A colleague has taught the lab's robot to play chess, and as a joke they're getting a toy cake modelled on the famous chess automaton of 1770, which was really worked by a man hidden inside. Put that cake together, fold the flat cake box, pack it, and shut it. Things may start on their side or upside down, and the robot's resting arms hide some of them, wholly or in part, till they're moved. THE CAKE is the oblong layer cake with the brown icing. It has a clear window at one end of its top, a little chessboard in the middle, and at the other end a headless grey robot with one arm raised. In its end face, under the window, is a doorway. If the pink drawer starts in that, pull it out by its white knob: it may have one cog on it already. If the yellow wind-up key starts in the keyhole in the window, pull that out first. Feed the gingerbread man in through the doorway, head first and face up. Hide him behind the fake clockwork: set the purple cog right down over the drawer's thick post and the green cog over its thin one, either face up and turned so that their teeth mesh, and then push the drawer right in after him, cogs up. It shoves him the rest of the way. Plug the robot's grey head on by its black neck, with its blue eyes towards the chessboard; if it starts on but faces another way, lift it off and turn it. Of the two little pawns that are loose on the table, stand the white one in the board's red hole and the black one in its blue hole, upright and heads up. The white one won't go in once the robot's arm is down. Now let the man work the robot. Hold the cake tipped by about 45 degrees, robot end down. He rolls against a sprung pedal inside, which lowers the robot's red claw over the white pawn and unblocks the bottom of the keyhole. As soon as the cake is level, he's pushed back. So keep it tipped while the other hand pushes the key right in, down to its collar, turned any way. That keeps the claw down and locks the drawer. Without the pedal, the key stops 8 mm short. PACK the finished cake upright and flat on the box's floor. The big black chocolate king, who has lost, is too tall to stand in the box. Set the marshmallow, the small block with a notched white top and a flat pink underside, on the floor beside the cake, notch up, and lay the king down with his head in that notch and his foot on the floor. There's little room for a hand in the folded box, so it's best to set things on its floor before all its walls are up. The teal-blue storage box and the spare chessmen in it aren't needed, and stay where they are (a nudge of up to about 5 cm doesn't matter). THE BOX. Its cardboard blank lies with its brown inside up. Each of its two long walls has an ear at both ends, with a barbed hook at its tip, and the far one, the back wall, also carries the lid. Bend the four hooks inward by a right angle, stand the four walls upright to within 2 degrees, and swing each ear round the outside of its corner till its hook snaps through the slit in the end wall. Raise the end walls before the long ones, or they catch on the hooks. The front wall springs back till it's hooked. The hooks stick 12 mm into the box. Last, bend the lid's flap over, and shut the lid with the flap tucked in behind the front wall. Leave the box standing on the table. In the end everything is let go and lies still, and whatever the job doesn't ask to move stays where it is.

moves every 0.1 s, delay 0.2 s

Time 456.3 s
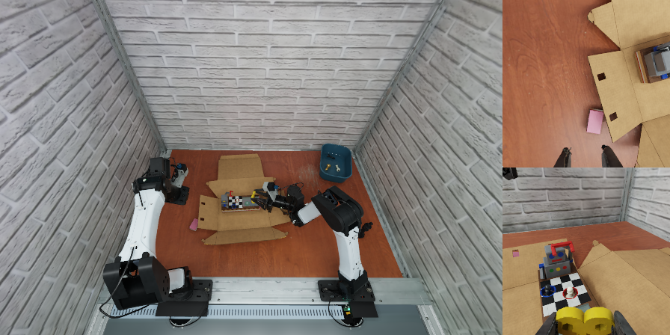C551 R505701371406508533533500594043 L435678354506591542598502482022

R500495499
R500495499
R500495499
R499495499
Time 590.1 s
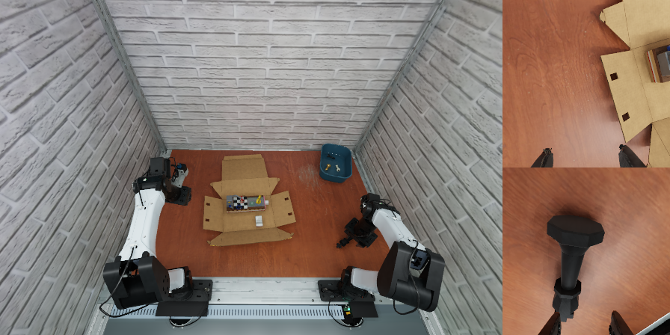C551 R608713322504600497561496421039 L435678354506591541598501482047

R507500512505503498500
R506500512505502499500
R506500512505502498500
R507500512505502498500
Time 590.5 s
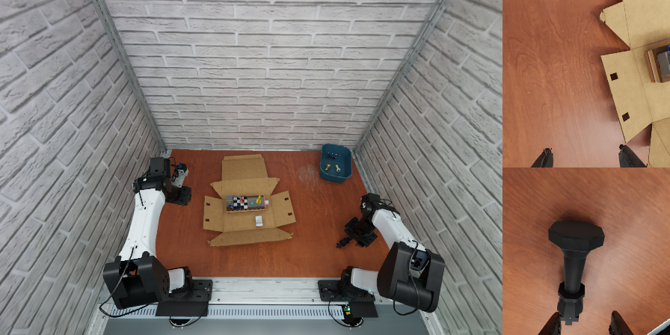C551 R609714323504600499558497419039 L435678354506591541598501482047

R507500511505502498500
R507500511505501498500
R507500511505501498500
R507500511505501498500
R507500511505501498500
R507500511505501498500
R505500509504501499500
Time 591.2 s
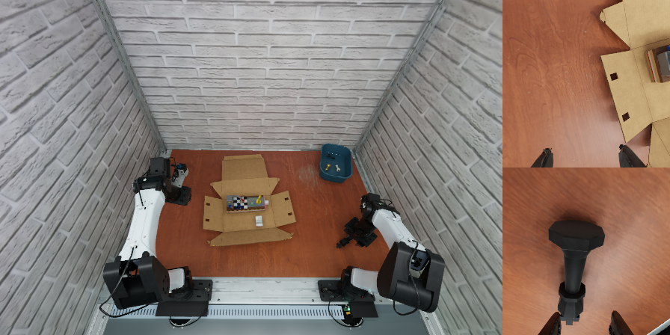C551 R609714323504600500558497418039 L435678354506591541598501482047

R504500507
R502500504
R501500503
R500500502
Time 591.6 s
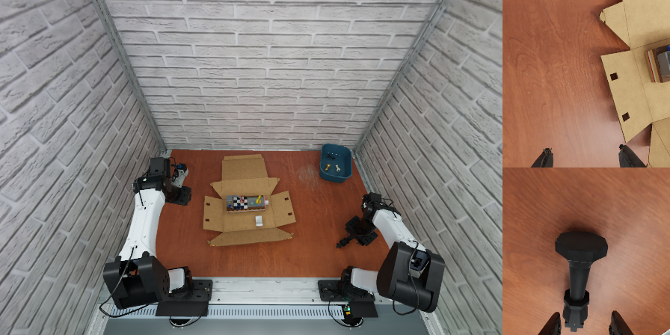C551 R610714325505600503557500417039 L435678354506591541598501482047

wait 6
R502511505500502500500
R504530509500507500500
R505539510500510500500
R503530506500508499500
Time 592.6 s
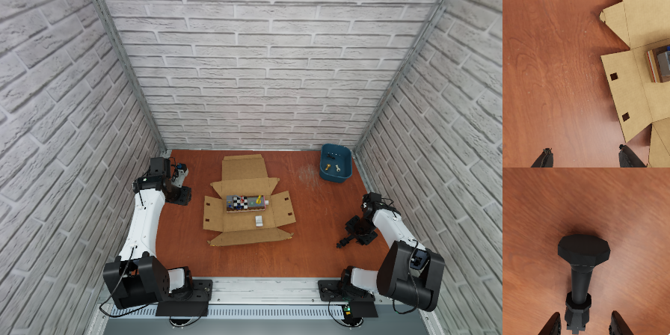C551 R610715326505600503556500417039 L435678354506591541598501482047

R504512508503506498500
R504501508504503498500
R503500504502503498500
hold
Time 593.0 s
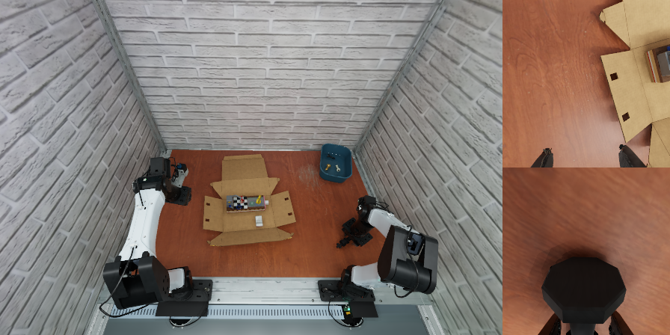C551 R611724328504600502551499414039 L435678354506591541598501482047

hold
R502500498
R502500498
R502500498
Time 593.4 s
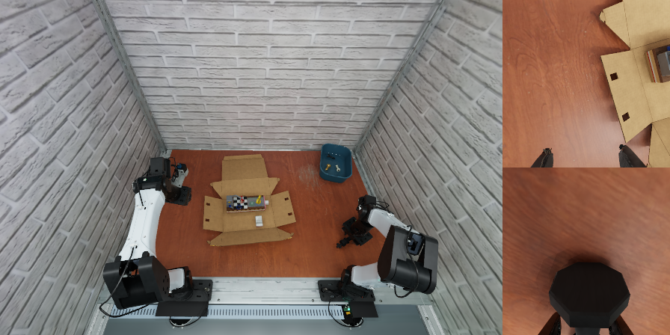C551 R611724329505600503549500413039 L435678354506591541598501482047

R501500498
R501500498
R501501498
R501500498
R501500498
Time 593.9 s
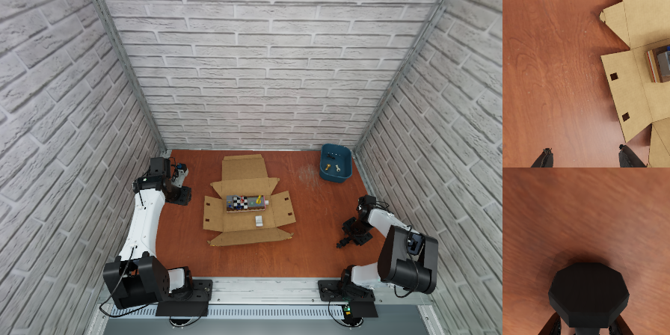C551 R611724329505600503549500413039 L435678354506591541598501482047

R501500498
R501501498
R501500498
R501501498
R501501498
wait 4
R500500499500500500495
R500500500500500500495
R500499500500499500490
R500499500500499500490
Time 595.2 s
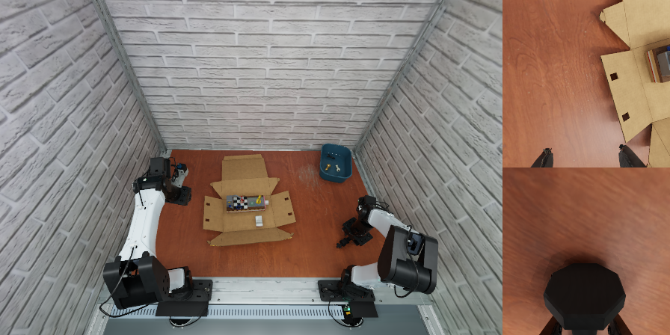C551 R611724328506600503549499413037 L435678354506591541598501482047

R500499500500499500490
R500499500500499500490
R500499500500499500490
R500499500500500500490
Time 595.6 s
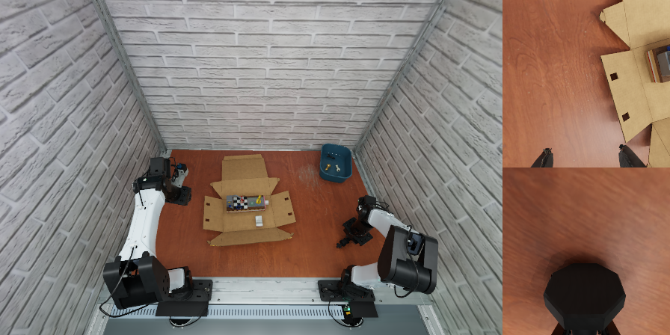C551 R611724328506600503549499413022 L435678354506591541598501482047

R500499500500500500491
R500499501500500500495
R500499501500500500495
R500499501501500500495
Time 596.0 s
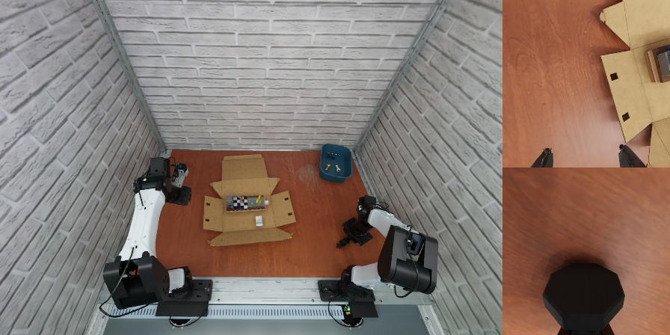C551 R611724328506600503549499413018 L435678354506591541598501482047

R500499501501500500505
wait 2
R500486500
R500472500
R500460501
R500454502
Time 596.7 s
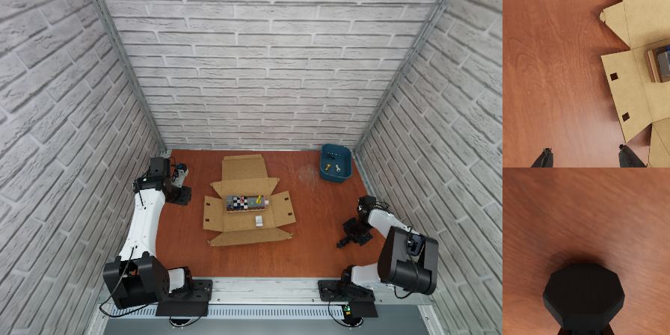C551 R611722328506600503549500413018 L435678354506591541598501482047

R490460500498494501500
R480467497496488501500
R470476497495480501500
R465481499495476500500
